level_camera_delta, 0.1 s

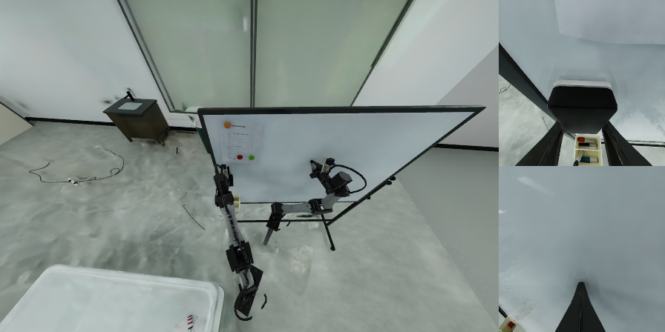R 372 636 552, -33 -9 94, 93 14 34, 0. L -152 724 530, -7 35 94, 100 4 6, 52. Camera 2046, 0 77 64, 100 0 0

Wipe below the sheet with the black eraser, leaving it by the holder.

R504502508499501502501 L505541498497505498496
